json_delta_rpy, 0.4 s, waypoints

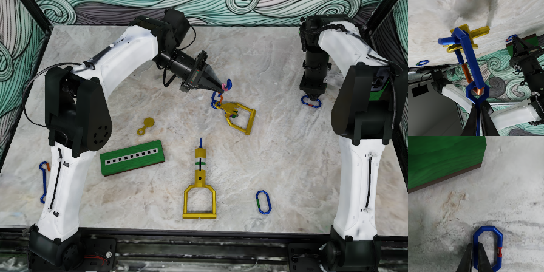R 456 -333 16, -13 -27 -95, -92 40 1, 6. L 395 -39 135, -31 -85 -43, 85 -45 27, 6. Camera -2 -18 698, 42 3 -91, 2 -100 -2

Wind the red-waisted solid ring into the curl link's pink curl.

{"right": {"position": {"x": -15.3, "y": 30.9, "z": 69.1}, "rotation": {"roll": -0.3, "pitch": -6.2, "yaw": 12.0}, "grip": 0.00}, "left": {"position": {"x": 0.1, "y": -0.1, "z": -0.1}, "grip": 0.00}}
